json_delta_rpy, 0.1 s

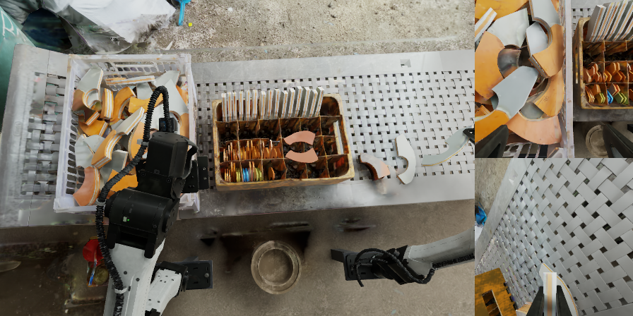R 375 -582 139, 58 20 -79, -54 -63 -56, 11. L 276 254 311, 48 1 -87, 0 -100 -1, 94. Camera 139 141 914, 24 -3 -97, -5 -100 2

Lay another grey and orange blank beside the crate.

{"right": {"position": {"x": -4.5, "y": -13.1, "z": -20.6}, "rotation": {"roll": 2.3, "pitch": 2.2, "yaw": -0.4}, "grip": 0.00}}
